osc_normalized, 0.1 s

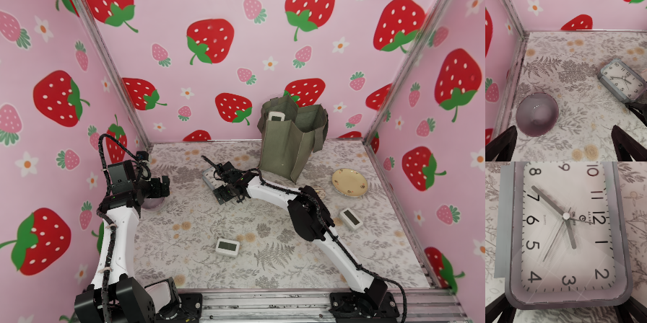R 432 141 24, 46 32 -83, 58 -81 1, 95. L 339 377 229, 76 0 -65, 0 -100 0, 95. Camera -135 56 886, 65 2 -76, 0 -100 -2

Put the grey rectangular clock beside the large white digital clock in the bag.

[0.021, -0.005, 0.000, 0.000, 0.000, 0.000, -1.00, 0.000, 0.000, 0.000, 0.000, 0.000, 0.000, -1.00]
